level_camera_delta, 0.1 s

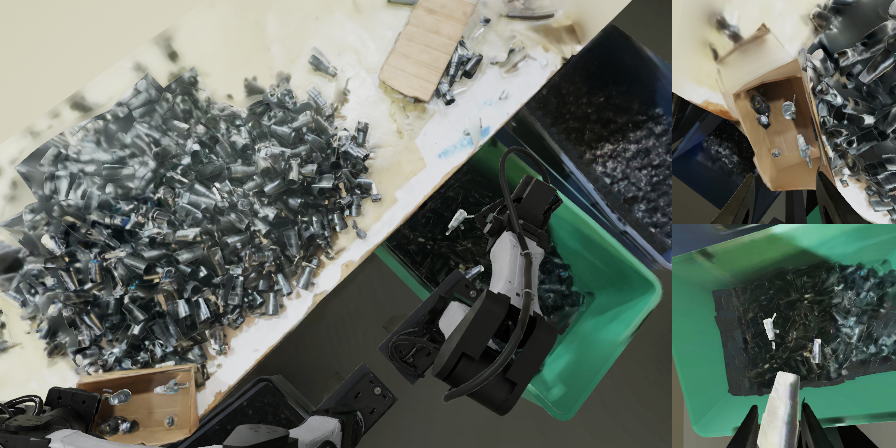R 325 985 202, 21 94 27, 55 11 -83, 27. L -381 793 -130, -21 98 3, 19 2 98, 42. Camera 993, 0 98 21, 100 0 0

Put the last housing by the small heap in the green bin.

R494514495500498502496 L500500500500500500499
